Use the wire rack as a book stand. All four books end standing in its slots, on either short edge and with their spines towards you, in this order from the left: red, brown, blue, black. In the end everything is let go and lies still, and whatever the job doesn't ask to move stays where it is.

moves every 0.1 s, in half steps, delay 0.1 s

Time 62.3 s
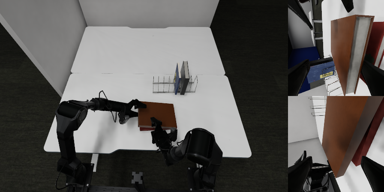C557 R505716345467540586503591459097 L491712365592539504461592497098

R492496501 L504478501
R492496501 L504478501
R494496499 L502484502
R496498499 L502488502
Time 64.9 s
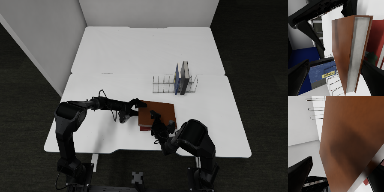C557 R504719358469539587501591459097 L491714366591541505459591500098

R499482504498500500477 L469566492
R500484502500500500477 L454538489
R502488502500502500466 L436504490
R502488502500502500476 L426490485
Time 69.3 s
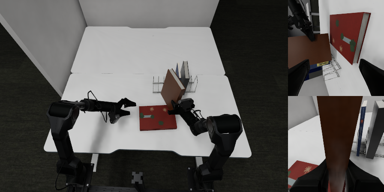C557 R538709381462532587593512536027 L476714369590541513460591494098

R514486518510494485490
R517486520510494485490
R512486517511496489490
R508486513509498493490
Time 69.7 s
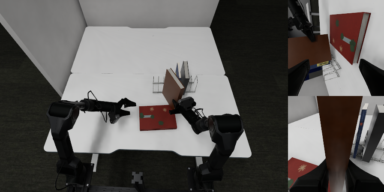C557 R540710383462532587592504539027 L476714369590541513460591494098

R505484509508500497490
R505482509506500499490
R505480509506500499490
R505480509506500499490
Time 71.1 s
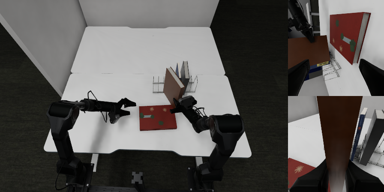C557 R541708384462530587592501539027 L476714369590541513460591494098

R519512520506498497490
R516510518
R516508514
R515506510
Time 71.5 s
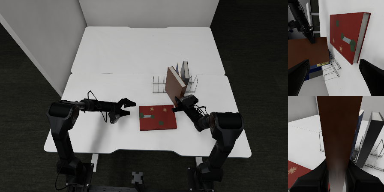C557 R544708388462528588592498540027 L476714369590541513460591494098

R507508509498504502490
R499508510498510502490
R481508510497524504490
R471508510497538504490
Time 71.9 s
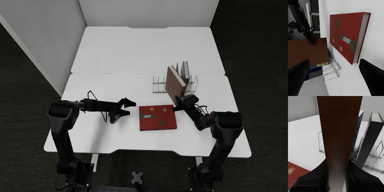C557 R543708389464527589592498538027 L476714369590541513460591494098

R465510508496548502490
R463514507494550503490
R467518512494546503490
R470518520494540503490
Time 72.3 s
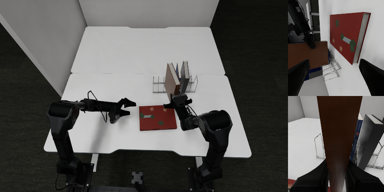C557 R535707391487526596599498514027 L476714369590541513460591494098

R473518529494530501490
R477518539494526501490
R482520549494518501490
R488524552494512501490
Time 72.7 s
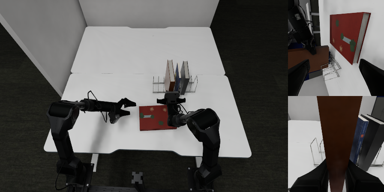C557 R531708399501525597600499499027 L476714369590541513460591494098

R494530553494506499490
R500534550494504499490
R502530534494502499490
R503528528494500501490
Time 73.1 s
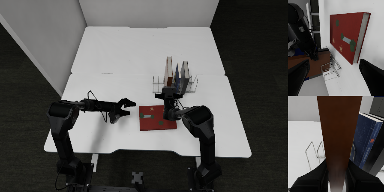C557 R531710407504526596600499496027 L476714369590541513460591494098

R501526526
R499526526
R497524523
R498522514
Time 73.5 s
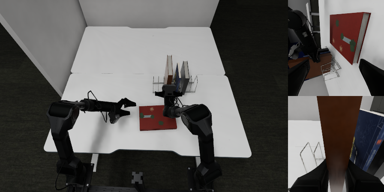C557 R531712412505526596600499495027 L476714369590541513460591494098

R495522511
R497524510
R497526510
R495524509
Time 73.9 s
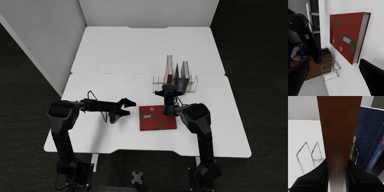C557 R531714414505527596600499495027 L476714369590541513460591494098

R497522504
R496522500
R496520499
R496516499
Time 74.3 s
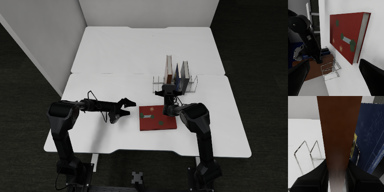C557 R531716414505527596600498496027 L476714369590541513460591494098

R496512499
R498510498
R498510498
R498510498
R498510498
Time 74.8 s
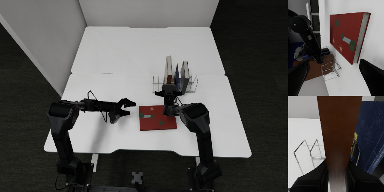C557 R531716414504527596600499496027 L476714369590541513460591494098

R498510498
R498506500
R498504500
R500504500
R500504500
R498504500
R500504500
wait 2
R500504498
R500504498
hold
R500504498498500498519
R500502498498500498519
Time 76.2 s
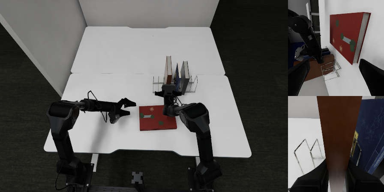C557 R531716414504528596600499496029 L476714369590541513460591494098

R500504498498500498516
hold
hold
hold
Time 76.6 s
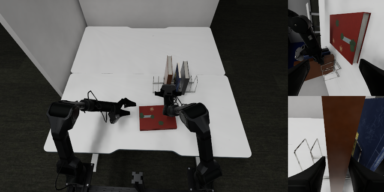C557 R531717414504528596600499496045 L476714369590541513460591494098

hold
R498496470
R497492440
R499490444
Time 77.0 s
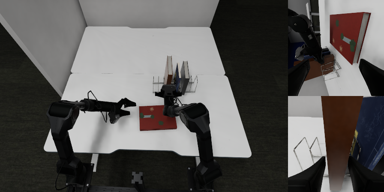C557 R531718410504530595600497496045 L476714369590541513460591494098

R494482438505500507500
R494476432506502513500
R489476427503502526506
R485478429502502536506
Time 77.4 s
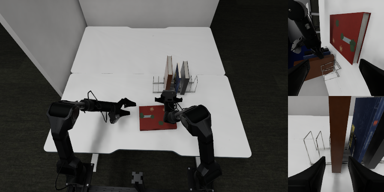C557 R530716400503531595600502497048 L476714369590541513460591494098

R484480435500502546507
R482482438498502551505
R480482438496502551507
R476484436496500551505
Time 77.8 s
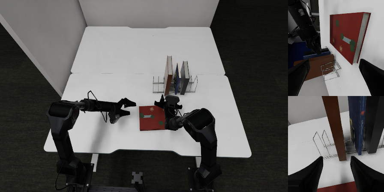C557 R527714389497533594596527493057 L476714369590541513460591494098

R474488437494500551508
R474490437492500551506
R474490437492502549507
R474490437490502550505
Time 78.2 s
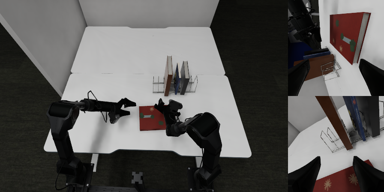C557 R524712379490535593584553490067 L476714369590541513460591494098

R476492434488502550507
R480494434486504550505
R482496432484506548508
R482496432484506548506
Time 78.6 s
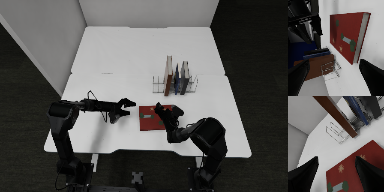C557 R519710369481537591567573484076 L476714369590541513460591494098

R484500435482506549507
R484504437480506549505
R483510442480506547508
R481514444480508547506
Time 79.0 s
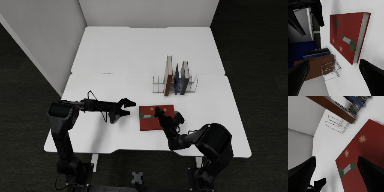C557 R516710359474539588545586475086 L476714369590541513460591494098

R484518452479508543508 L512516499500504500500
R487518461481508539505 L520528498500508500500
R490516471486506532500 L524534499502510500500
R491516475487506526505 L525526503502510498500
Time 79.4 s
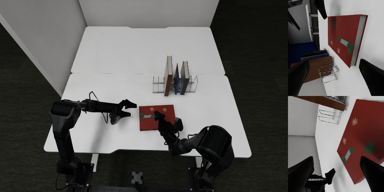C557 R513713353470543585524590463093 L478719367590542509459591494098

R491516479491504521505 L521516504504508498500
R492516483492502517500 L519510504504506498500
R494516487494502515500 L516506502504506498500
R492514487494500513500 L517504504503504496500
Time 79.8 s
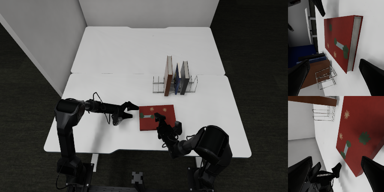C557 R511715351468544584512590457098 L480723367590542506458591496098

R495510489497498508500 L513500504
R497510488497498508500 L513500504501504496500
R497512488495500509500 L514500502502506498500
R497510490497500508500 L514498502502504498500
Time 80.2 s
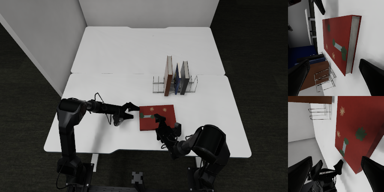C557 R510717349466545583507589455098 L481725367591542506458591496098

R497508492 L512494501
R499504494 L508494501
R501502494 L506492503
R501502494 L504492503
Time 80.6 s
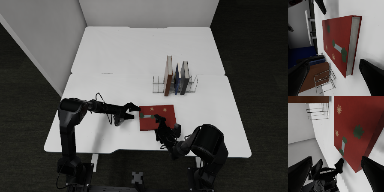C557 R510717349465545583504589454098 L482725367591542505458591496098

R501502494 L504492503
R500502496 L504494501
L504494500
L502496500
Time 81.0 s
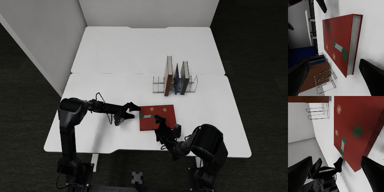C557 R510718349465544582505589454098 L482725367591542505458591497098

hold
hold
hold
hold
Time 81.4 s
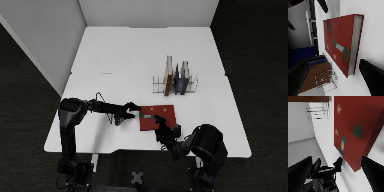C557 R510718348465544582505589454098 L483724367591541505459591498098

hold
L512506501
L526510501
L536512502500500498500
L539514505
L535510508
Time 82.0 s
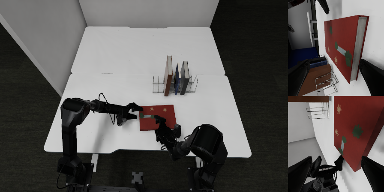C557 R510718348465544582505589454098 L488725367592539503461592497098

L531508508
L523500507
L517494506
L513486504
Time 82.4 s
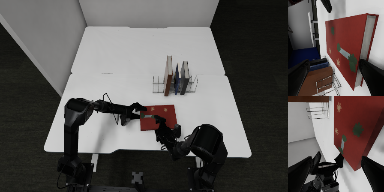C557 R510718348465544582505589454098 L492725367592539503461592497098

L510476503
L512462501
L514452498
L514446496
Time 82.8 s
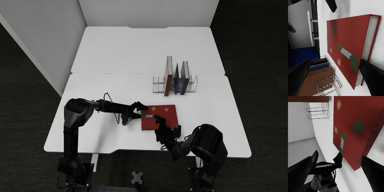C557 R510718348465544582505589454098 L494721367592540504460592496098

L513448494
L509462495
R500506500 L508468497
R502512498498498500500 L508470497
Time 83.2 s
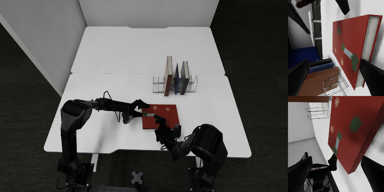C557 R510718348465544582505589454098 L496715366592540504460592496098

R500514498 L508470497
R500510498 L506474499
R502508502 L506476501
R504508501498500502500 L506478501
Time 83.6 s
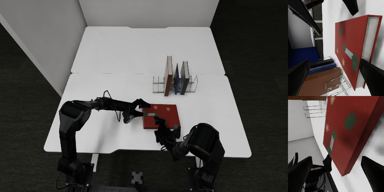C557 R510720348463545581506588454098 L497712365592540503460592495098

R504510501 L508476501
R504508501 L506478501
R504506501 L506478503
R504506503500500500500 L504480503
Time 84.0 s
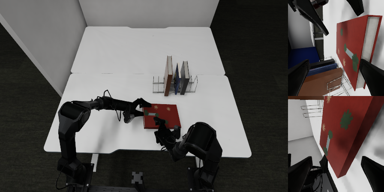C557 R510722347462546581505588453098 L498710365592540503460592495098

R504504503 L504484503
R504502503 L502486504
R504500503 L502488504506500501500
R504500503 L500490504506500501500
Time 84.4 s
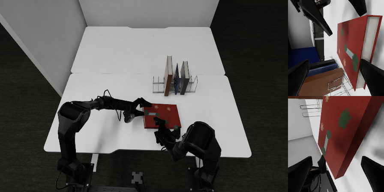C557 R509722347462546580506588453098 L498710365592540503460592495098

R504500503 L500488504506500501500
L500490504
L499494504
hold
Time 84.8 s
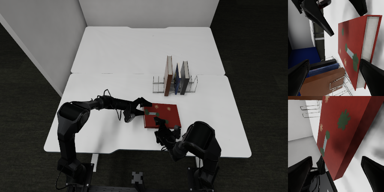C557 R510722348462546581506588453098 L499708365591540504460591498098

hold
hold
R500506514500502500500
R498512531500504500500
R495516541
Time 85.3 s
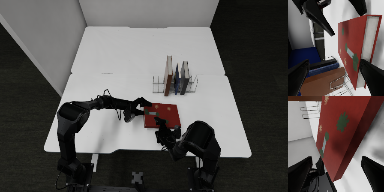C557 R511724349464547581506588452098 L499708365591541504459591498098

R489514546502504504500
R487512544
R487512542
R490508533
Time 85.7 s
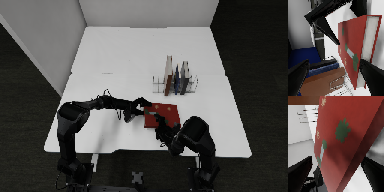C557 R511727356465547581505588452098 L499708365591541504459591498098

R491504525
R490492517 L492526501
R492482513 L486552502
R491476511 L480574500
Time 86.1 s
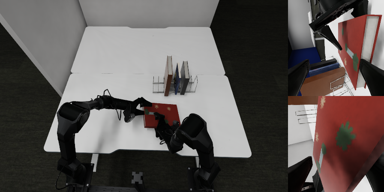C557 R510728358465546582504588452098 L498710366591541504459591500098

R493474511 L475586497
R493472509500498500476 L467558492494500497500
R493470509502498500476 L460528487494500497500
R491470509502498500466 L443500483494500497500
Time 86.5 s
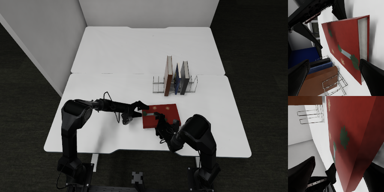C557 R510725359465547581504587451075 L493719367591541506459591501098

R491470511504498501477 L431488478492500497500
R491476511502500502467 L437478480494500499500
R493482509502500502477 L449474482494498499500
R493488507502500502483 L466480484492498499500
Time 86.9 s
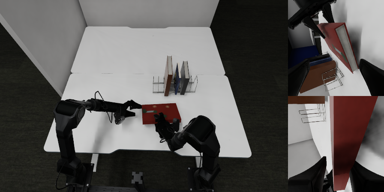C557 R510724359465547581505587451032 L482715367591541508459591500098

R495492505504500501493 L480488482492498497500
R495492505504500501472 L490498481492500497500
R495492505504500501472 L496504482492500497500
R495492505504500501473 L500504484492502499500
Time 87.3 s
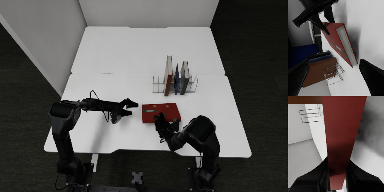C557 R510724359465547581505587451028 L479713367591541509459591499098

R495490505 L500506484492502499500
R495492505 L500506484492502499500
R496466499 L500506486492502497500
R495440493504498500490 L501504488494502499500
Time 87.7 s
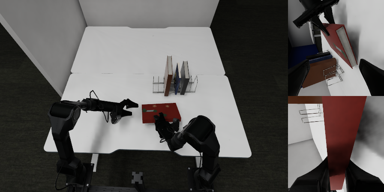C557 R510723359464547581505587451028 L479713366591541508459591498098

R499434492509494491490 L501504490
R503444492514490482490 L499506494
R505462493519484472490 L500504498
R505470493522480467490
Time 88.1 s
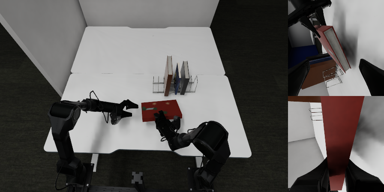C557 R510714358464545582513589457027 L479713365591541507460591497098

R505474495524478463490
R506474497526478463490
R502472498528476462490
R502470500530476464490
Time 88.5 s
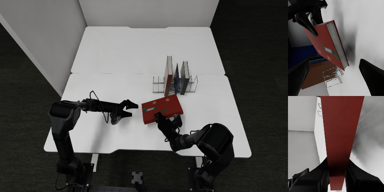C557 R512713357463544582536588469027 L479713365591541507460591497098

R504468501530476464490
R504464503532478464490
R505466505532478464490
R507466509532478464490
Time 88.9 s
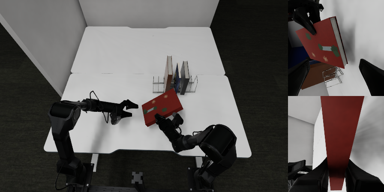C557 R513711356461541582557581486027 L479713365591541507459591497098

R508468513532478464490
R508470515532478464490
R508472519532478464490
R509474523532478464490
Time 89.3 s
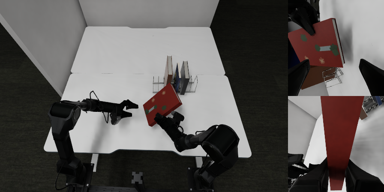C557 R515710358459539583573568503027 L479713365591541507459591497098

R512478529532478464490
R512482535532478464490
R513488543532478464490
R512488549532478464490
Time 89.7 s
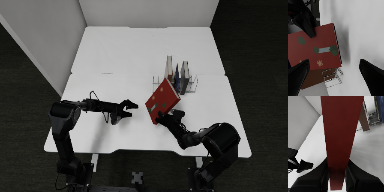C557 R518710362457537582584551520027 L479713365591541507459591497098

R513488559534478464490
R514488565534478464490
R517492570534478466490
R516490567531480470490
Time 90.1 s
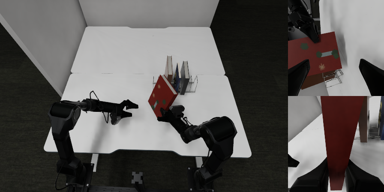C557 R522712371455536582589529536027 L479713365591541507459591497098

R511488553525484477490
R508486545522488481490
R507486541520490483490
R507486539519490488490
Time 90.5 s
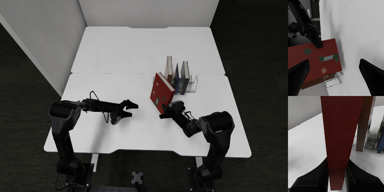C557 R524714378453535581588515545027 L479713365591541507459591497098

R506484535517492490490
R504482532517494492490
R503480526515496494490
R503480526513496494490
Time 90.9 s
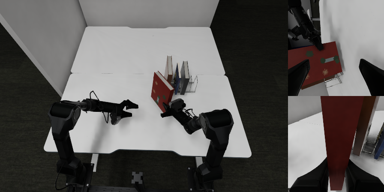C557 R525715381452534581587507549027 L479713365591541507459591497098

R503480526513496494490
R505482528513494494490
R503484522511496495490
R502482516510498497490
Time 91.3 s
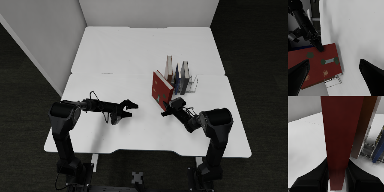C557 R526716384451534580586503551027 L479713365591541507459591497098

R499480512508498499490
R499480512508500501490
R499480512508500501490
R499480512508500501490
